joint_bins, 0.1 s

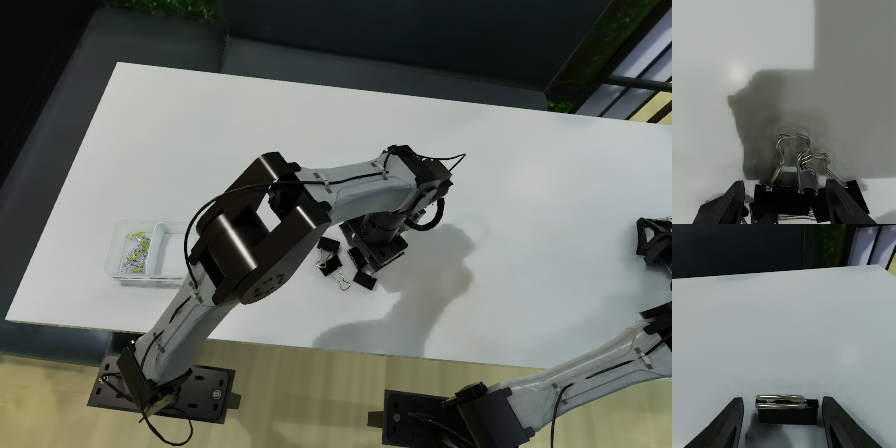R joints -60 152 106 7 -58 -30, 424 -668 17, 94 8 -33, 6 -100 -7, 57. L joints -47 131 101 -69 0 -1, 269 -67 18, -10 11 -99, -73 -68 0, 59. Camera -14 7 712, 44 -2 -90, 12 -99 8

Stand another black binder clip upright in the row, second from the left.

128 128 128 128 128 128 159 128 128 128 128 128 128 162
